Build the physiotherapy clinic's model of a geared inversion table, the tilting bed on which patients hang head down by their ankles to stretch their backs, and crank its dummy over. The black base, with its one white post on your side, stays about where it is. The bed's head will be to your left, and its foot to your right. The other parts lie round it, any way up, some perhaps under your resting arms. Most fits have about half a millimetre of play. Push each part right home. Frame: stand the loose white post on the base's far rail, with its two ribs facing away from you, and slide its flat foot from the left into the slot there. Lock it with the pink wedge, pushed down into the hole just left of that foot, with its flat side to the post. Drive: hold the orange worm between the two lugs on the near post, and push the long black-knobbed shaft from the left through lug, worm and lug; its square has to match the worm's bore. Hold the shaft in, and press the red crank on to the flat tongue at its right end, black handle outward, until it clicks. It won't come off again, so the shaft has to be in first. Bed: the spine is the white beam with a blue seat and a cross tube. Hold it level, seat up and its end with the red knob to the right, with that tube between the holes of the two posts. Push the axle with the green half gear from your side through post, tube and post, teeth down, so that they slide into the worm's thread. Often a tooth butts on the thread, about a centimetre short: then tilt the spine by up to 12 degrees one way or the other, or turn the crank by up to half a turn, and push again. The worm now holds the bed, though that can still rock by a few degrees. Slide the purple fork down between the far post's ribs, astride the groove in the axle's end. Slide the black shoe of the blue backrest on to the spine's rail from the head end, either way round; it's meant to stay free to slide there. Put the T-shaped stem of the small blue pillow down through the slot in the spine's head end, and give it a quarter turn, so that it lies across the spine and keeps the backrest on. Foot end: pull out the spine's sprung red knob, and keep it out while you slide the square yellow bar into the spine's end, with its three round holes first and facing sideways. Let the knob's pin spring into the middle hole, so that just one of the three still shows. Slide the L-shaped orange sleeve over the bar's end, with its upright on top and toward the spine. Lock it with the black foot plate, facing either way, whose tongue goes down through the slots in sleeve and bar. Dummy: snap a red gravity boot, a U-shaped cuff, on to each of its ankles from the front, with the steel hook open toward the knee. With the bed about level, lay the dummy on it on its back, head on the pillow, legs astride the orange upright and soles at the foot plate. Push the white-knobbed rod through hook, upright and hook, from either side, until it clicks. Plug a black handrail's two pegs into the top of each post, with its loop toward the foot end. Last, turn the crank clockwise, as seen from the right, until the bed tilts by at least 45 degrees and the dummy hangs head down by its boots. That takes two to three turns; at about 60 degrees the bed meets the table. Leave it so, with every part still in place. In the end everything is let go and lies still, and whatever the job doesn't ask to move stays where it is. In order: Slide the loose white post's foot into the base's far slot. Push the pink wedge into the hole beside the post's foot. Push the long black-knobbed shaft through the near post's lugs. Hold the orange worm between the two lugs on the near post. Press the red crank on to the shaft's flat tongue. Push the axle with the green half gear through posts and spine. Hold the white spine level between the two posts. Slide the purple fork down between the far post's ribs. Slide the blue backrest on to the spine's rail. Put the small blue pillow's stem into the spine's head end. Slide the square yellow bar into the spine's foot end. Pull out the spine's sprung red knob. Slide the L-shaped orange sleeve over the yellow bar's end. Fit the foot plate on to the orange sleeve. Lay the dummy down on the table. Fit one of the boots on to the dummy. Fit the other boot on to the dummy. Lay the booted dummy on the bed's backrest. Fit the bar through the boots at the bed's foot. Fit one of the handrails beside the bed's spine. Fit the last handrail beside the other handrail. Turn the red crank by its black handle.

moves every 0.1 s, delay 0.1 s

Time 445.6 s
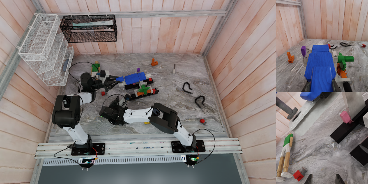C561 R467720358501535594580556478031 L467694375596501526526504404028

L499503505496498500490
L499503505496498500490
L499503504496498500490
L499504503497498500490
L499504502497498500490
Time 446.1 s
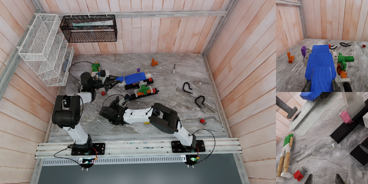C561 R467720358501535594580556478031 L467694375596501526526504404028

L499504502497498500490
L499504502497498500490
L499504502497498500490
L499504502497498500490
L499504502497499500490
L500504501
